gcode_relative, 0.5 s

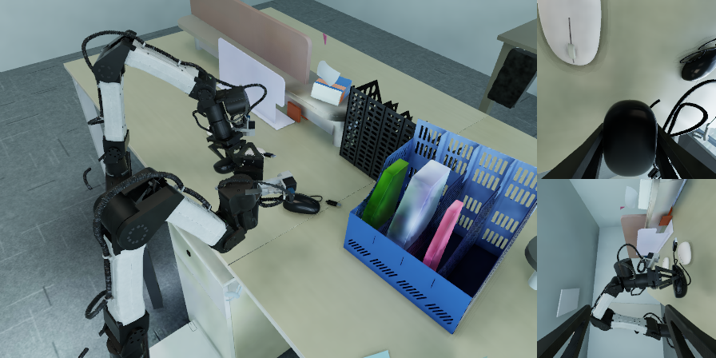R 352 -7 236, 31 95 8, -2 9 -100, 93. L 346 186 86, 20 -29 -94, 47 -81 35, 58. Camera 159 -808 911, 21 71 -67, 96 -29 0

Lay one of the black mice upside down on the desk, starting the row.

T1 G91 G1 X0.2 Y0.5 Z-0.3 A-0.3 B0.2 C0.0 S94.0
T2 G91 G1 X-25.5 Y21.0 Z-46.0 A8.0 B6.7 C-5.6 S18.4
